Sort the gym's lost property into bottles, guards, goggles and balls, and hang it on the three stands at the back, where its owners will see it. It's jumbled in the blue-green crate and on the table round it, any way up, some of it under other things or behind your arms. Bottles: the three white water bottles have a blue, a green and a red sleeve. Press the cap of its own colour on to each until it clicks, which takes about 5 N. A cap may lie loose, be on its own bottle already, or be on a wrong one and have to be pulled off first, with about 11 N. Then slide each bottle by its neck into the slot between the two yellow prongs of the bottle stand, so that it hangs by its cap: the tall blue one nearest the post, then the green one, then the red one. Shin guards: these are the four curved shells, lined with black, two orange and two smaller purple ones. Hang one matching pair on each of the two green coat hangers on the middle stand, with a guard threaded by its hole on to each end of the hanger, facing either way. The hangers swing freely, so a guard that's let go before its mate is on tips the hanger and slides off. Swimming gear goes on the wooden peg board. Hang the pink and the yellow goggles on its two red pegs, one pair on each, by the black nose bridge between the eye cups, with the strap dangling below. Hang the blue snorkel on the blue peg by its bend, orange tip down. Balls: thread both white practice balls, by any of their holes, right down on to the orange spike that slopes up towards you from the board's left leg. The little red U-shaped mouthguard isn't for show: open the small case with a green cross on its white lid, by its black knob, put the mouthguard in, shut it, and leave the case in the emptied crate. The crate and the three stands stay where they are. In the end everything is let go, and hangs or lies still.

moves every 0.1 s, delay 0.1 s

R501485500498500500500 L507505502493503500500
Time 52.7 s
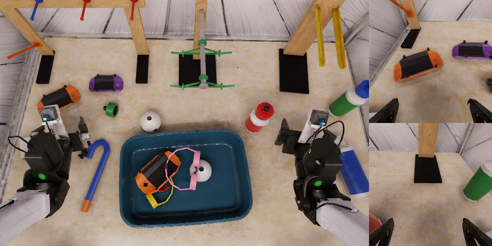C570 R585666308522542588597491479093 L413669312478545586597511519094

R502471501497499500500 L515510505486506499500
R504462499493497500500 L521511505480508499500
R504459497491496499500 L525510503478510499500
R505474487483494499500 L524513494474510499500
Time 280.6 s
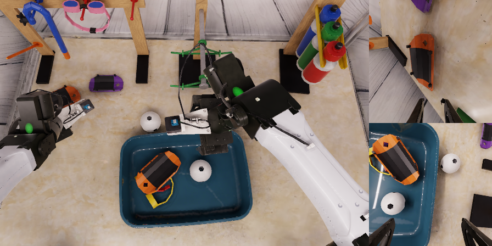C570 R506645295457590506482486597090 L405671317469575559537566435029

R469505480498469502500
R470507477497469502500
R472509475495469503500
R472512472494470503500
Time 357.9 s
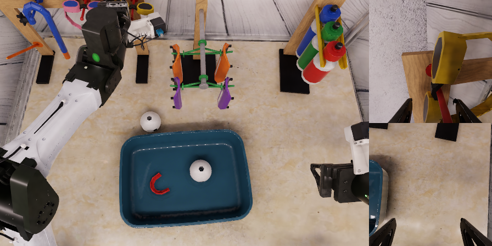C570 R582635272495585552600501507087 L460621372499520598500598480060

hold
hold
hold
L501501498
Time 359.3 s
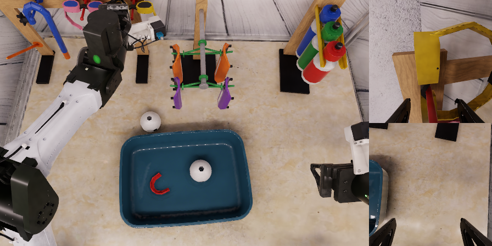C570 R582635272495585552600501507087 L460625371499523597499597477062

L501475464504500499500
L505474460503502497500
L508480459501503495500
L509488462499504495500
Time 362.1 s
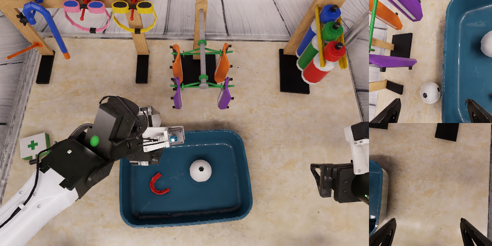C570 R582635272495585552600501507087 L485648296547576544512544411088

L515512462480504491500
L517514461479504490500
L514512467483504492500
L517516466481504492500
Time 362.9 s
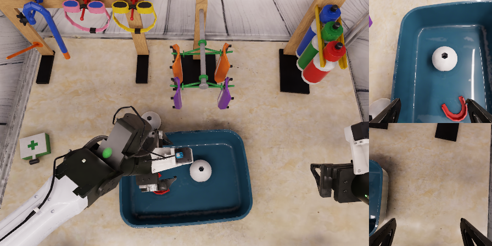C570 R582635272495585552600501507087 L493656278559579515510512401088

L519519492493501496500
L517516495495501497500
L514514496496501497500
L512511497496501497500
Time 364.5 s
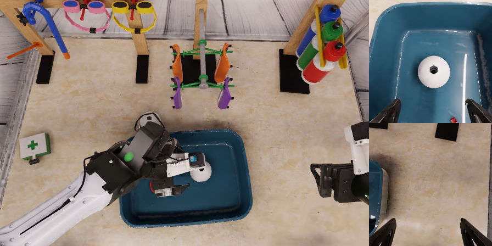C570 R582635272495585552600501507087 L501666275562578508510502401088

L501502498
hold
hold
hold
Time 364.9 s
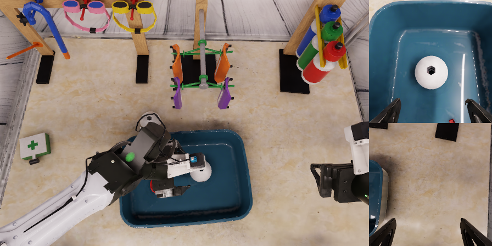C570 R582635272495585552600501507087 L502666274562578506509501400088

hold
L510509502500496499500
L518516503499492499500
L522521504499490500500
L514515508500491500500
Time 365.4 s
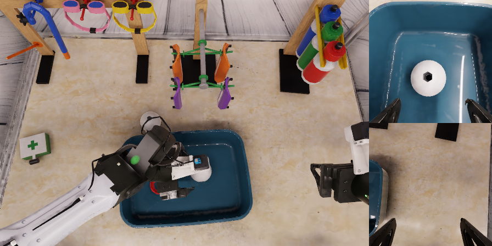C570 R582635272495585552600501507087 L505670272562578506511499401088

L511510512502492500500
L509507513503493499500
L509510511503495500500
L508509510503496500500
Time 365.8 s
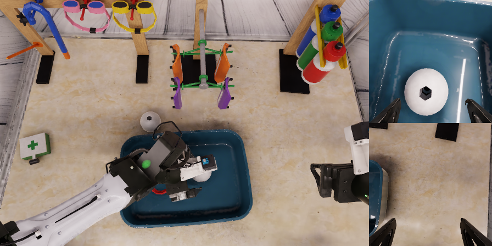C570 R582635272495585552600501507087 L509674273562578508516497401088

L507508509503497501500
L506506509503497501500
L506505509503497501500
L506504509503497500500
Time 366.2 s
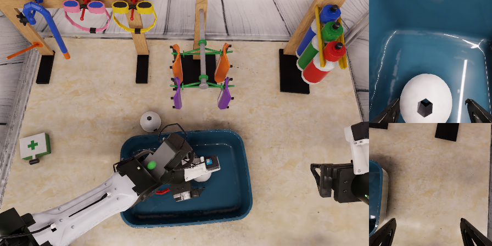C570 R582635272495585552600501507087 L511678273562578508517497401088

L507502510504497500500
L505500510504497500500
L503498509504497500500
L502496509503498500500
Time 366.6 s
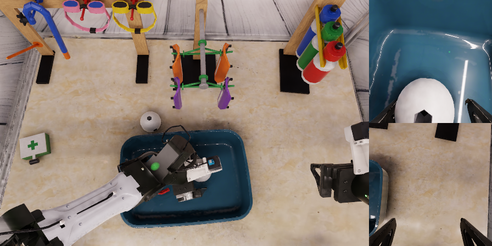C570 R582635272495585552600501507087 L513680273562578509518497402088

L501496509503498500500
L501497508503498500500
L501497508503498500500
L501497508503498500500
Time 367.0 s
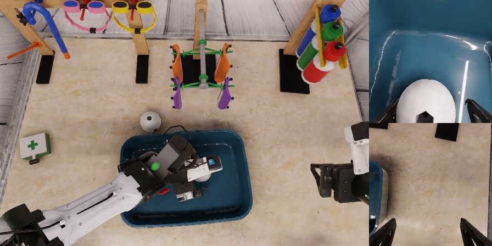C570 R582635272495585552600501507087 L513679274562578510518498402088

L501497506
L501497505
L501497503
L501498502
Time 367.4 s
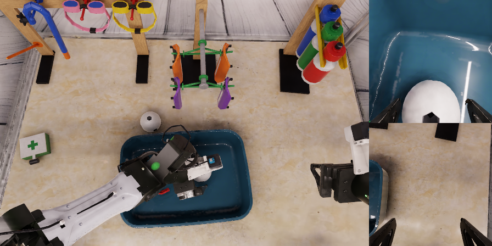C570 R582635272495585552600501507087 L513679275561578512520500402088

hold
hold
hold
L500500500499500500460
L500500499499500500460
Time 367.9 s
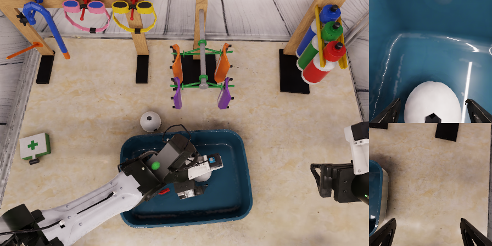C570 R582635272495585552600501507087 L513679276562578513520500402079

L500500499499501500479
L500501498499501500487
L500500498499501500487
L500500498499501500487
L499491499
L499482499
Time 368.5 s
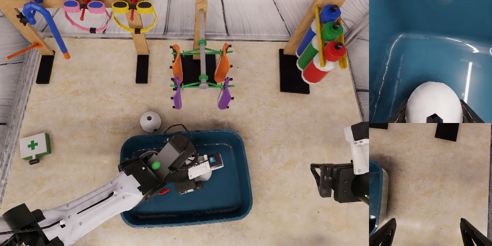C570 R582635272495585552600501507087 L514679276561578513520500402063

L500469499
L500458499
L500462498
L499470498502500498490
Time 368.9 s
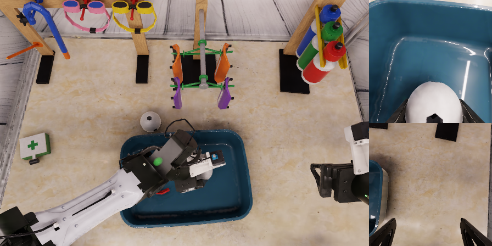C570 R582635272495585552600501507087 L514674276560579511520499402063

L498483496
L497490496
L498489498
L498488500
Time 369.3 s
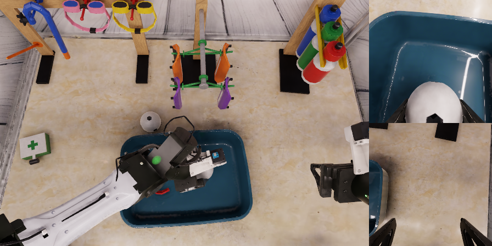C570 R582635272495585552600501507087 L514671276560579511520499402063

L499489500
L500491500
L500497500
hold
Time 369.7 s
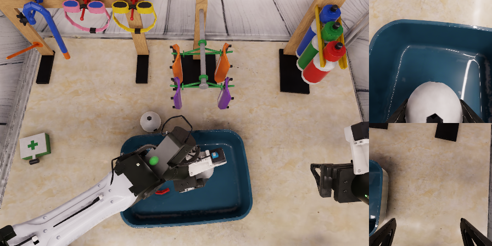C570 R582635272495585552600501507087 L514667276562578512520500402063

L499503500
L499503500
L499503500
L499503500
L499503499
L500503499
L499503499
L499502500
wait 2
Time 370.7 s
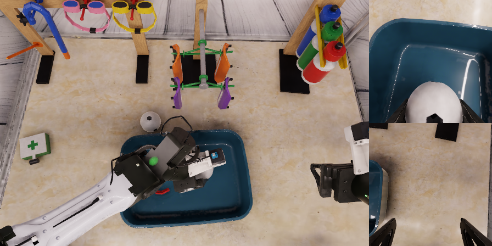C570 R582635272495585552600501507087 L513667276561578512520500402063

hold
L492484509501495498490
L483467518502489497490
L474460524503484495490
L468458529504481493490
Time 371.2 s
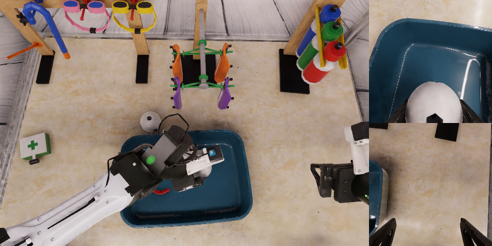C570 R582635272495585552600501507087 L511664278562577516525500403063

L471468525503483494490
L469480521502483494490
L467485521501482494490
L471485519502484494490
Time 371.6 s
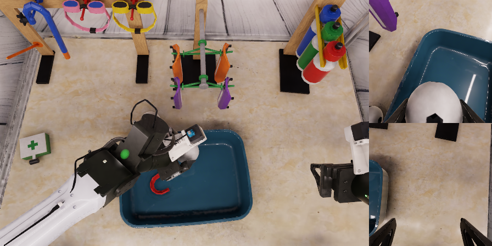C570 R582635272495585552600501507087 L502655286562573529542500409063

L471478523505483492490
L470476524506482491490
L472479522505484492490
L469479522506483492490
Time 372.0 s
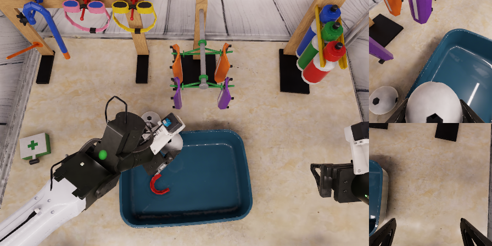C570 R582635272495585552600501507087 L491652291560569540557498418063

L467479522506483491490
L469481519506484492490
L467479519506483491490
L466477519507483491490
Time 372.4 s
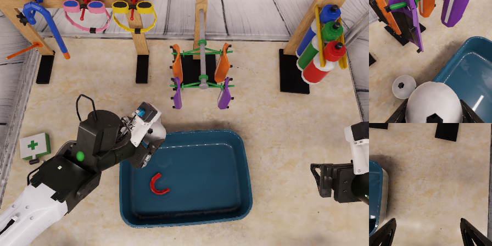C570 R582635272495585552600501507087 L481649296556565552571496429063

L467479517507484492490
L464478517507483492490
L463479516507483491490
L465480515507484492490
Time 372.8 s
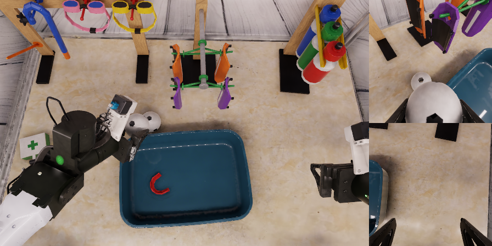C570 R582635272495585552600501507087 L470645301550559563581493442063

L462479514508484492490
L462478513508484492490
L463479512508484492490
L461479512508484492490
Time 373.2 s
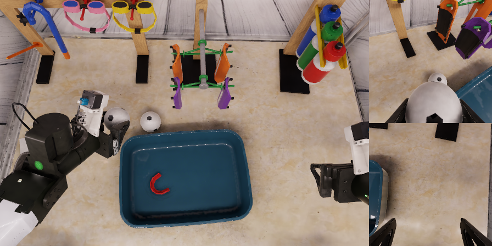C570 R582635272495585552600501507087 L457642304542554573589488457063

L460479511508483492490
L461480510508484493490
L461478509508484493490
L459478510509483493490
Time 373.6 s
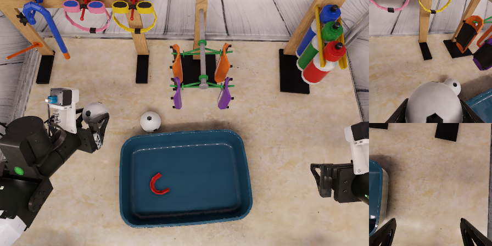C570 R582635272495585552600501507087 L445639306532549581595483472063

L461479509509484494490
L460479509509484494490
L458478510509483493490
L461479509509484494490
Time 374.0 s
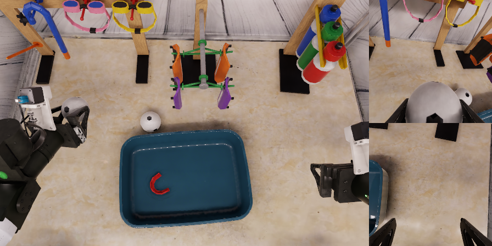C570 R582635272495585552600501507087 L433636309521544587597478488063

L460478510510483494490
L459478511510483494490
L462478510509484495490
L459479513510483495490
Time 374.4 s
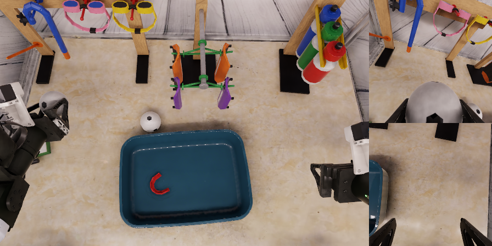C570 R582635272495585552600501507087 L421633311508539592596472503063

L458479516510482494490
L461480517510483495490
L459476519511482495490
L457470521513482496490
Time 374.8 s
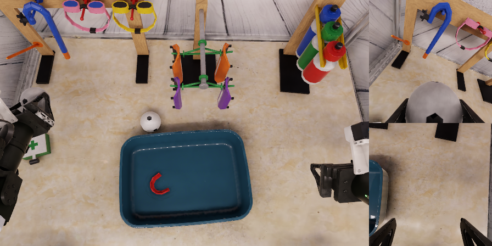C570 R582635272495585552600501507087 L410633313495537593592465518063

L460468521513483497490
L458471522514482496490
L457473523514481496490
L460475522513483496490
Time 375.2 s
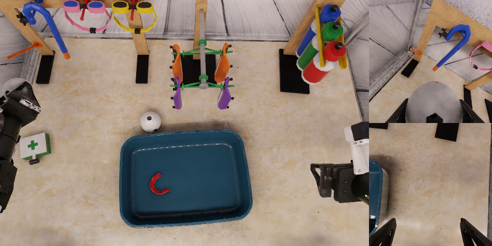C570 R582635272495585552600501507087 L399631319482532593586459531063

L458477524514482496490
L459478525515482496490
L461480525515483497490
L469485524513487498490
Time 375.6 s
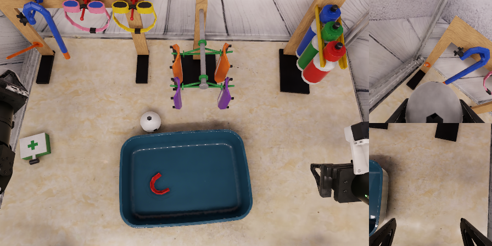C570 R582635272495585552600501507087 L389631326469528591577452541063

L477486522512490500490
L483486521511493501490
L487487519509494501490
L489486517508495501490
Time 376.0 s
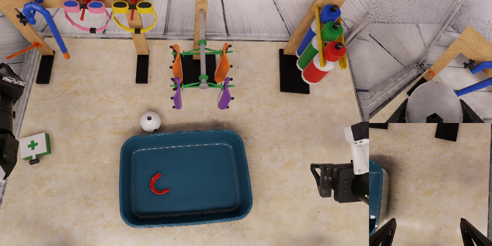C570 R582635272495585552600501507087 L384634331462525589572448545063

L491486515508496502490
L491487514508496502490
L492489514507497502490
L492489514506497502490
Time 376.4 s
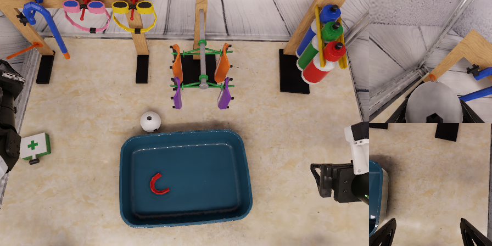C570 R582635272495585552600501507087 L382635334459523588570446546063

L493488514506497502490
L494486511506497502490
L495486509506498502490
L496486508505498502490
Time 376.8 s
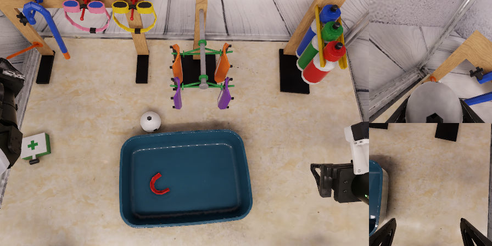C570 R582635272495585552600501507087 L381635336458522588569446547063

L497487508505499502490
L497487508505499502490
L497488507505499502490
L497489506504499502490
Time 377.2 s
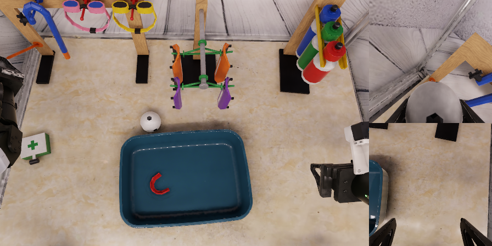C570 R582635272495585552600501507087 L380634336458521588569445546063

L499492503503499501490
L499496502
hold
hold
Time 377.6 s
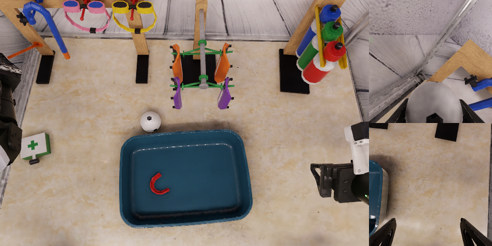C570 R582635272495585552600501507087 L380632338457517588570444545063

hold
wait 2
L496505503500499501490
L492509507500498502490
L490512509500498503490
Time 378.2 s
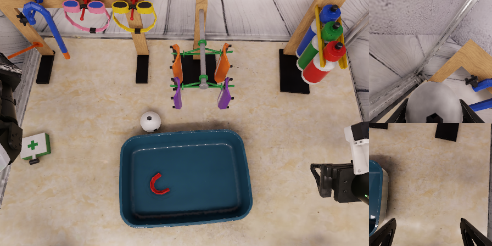C570 R582635272495585552600501507087 L379632338456517588569444545063

L491511509500499504490
L494503505500499504490
L496496503501499503490
L497493500502499503490
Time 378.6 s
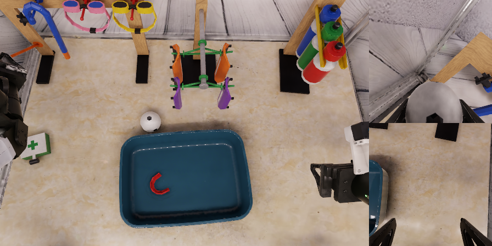C570 R582635272495585552600501507087 L378637341456518588570445546063

L497494500
L498498499
hold
L500502502
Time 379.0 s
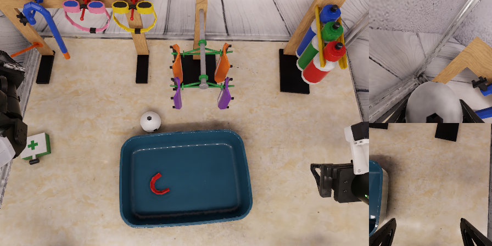C570 R582635272495585552600501507087 L378635342455515588570445546063

L502505504499501501490
L502505505
L502505506
L502503507
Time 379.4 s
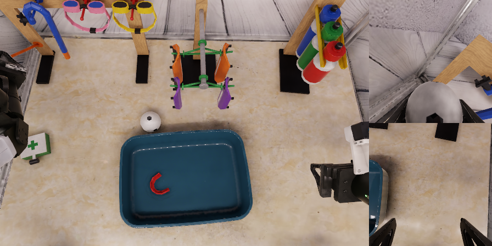C570 R582635272495585552600501507087 L378637342455516588571446546063

L501504508
L501505508
L501503505
L501501503
